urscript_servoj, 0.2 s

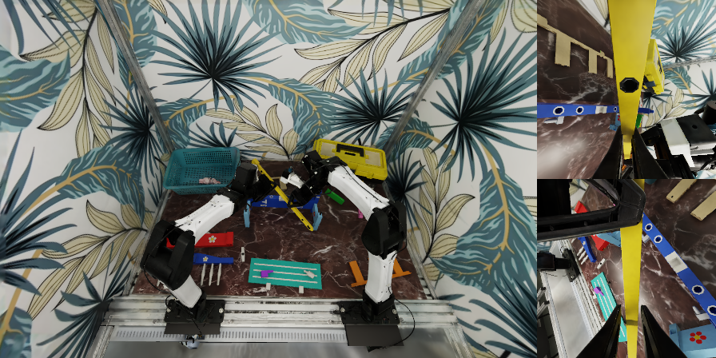R joints 25 116 108 -71 -32 -21, 346 -37 175, -10 56 -83, 74 -51 -43, 28. L joints -27 94 68 -5 19 -61, 408 36 210, 57 -65 -50, 9 -56 82, 12. Camera -114 68 893, 63 -1 -78, 0 -100 2
servoj([0.4436, 2.0247, 1.8830, -1.2392, -0.5658, -0.3733]) # right
rq_move(178) # right
servoj([-0.4694, 1.6393, 1.1832, -0.0940, 0.3272, -1.0621]) # left
rq_move(223) # left

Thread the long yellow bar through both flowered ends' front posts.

rq_move(175) # right
servoj([-0.4670, 1.6358, 1.1779, -0.1042, 0.3289, -1.0589]) # left
rq_move(255) # left
